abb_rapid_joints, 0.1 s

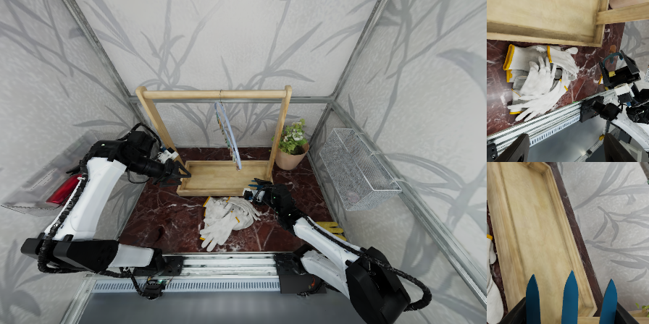R joints 29 63 24 18 -8 -58, 305 -118 179, 76 55 -35, 57 -29 77, 64. L joints -4 86 99 -90 39 -17, 264 178 312, 12 -64 -76, 8 -76 65, 62. Camera -48 -58 798, 63 -1 -77, -1 -100 0
T_ROB_R: MoveAbsJ [28.6,63.4,24.1,18.4,-7.6,-58.1], vmax, fine, tool0;
T_ROB_R: g_MoveTo 64.2;
T_ROB_L: MoveAbsJ [-4.3,85.7,98.9,-90.1,38.9,-16.5], vmax, fine, tool0;
T_ROB_L: g_MoveTo 62.3;

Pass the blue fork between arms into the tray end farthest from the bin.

T_ROB_R: MoveAbsJ [25.8,72.1,32.5,6.9,-4.2,-58.0], vmax, fine, tool0;
T_ROB_R: g_MoveTo 23.3;
T_ROB_L: MoveAbsJ [-0.4,81.9,101.1,-89.5,30.9,-12.4], vmax, fine, tool0;
T_ROB_L: g_MoveTo 63.5;
